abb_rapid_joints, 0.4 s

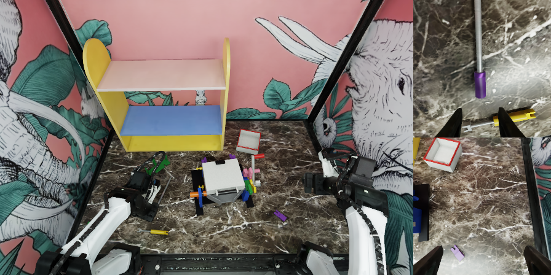R joints -23 50 56 -56 -15 -17, 238 -354 221, 64 0 -77, 0 -100 0, 92. L joints -10 62 34 -52 1 8, 182 265 57, 17 -5 -98, -32 -95 0, 40. Camera -112 36 878, 64 0 -77, -1 -100 0
T_ROB_R: MoveAbsJ [-22.7,50.1,55.5,-56.3,-15.2,-16.6], vmax, fine, tool0;
T_ROB_R: g_MoveTo 91.6;
T_ROB_L: MoveAbsJ [-10.4,62.1,34.4,-51.9,0.7,8.4], vmax, fine, tool0;
T_ROB_L: g_MoveTo 40.2;

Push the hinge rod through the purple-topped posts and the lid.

T_ROB_R: g_MoveTo 92.8;
T_ROB_L: MoveAbsJ [-11.3,61.6,27.6,-42.3,0.2,6.9], vmax, fine, tool0;
T_ROB_L: g_MoveTo 40.5;
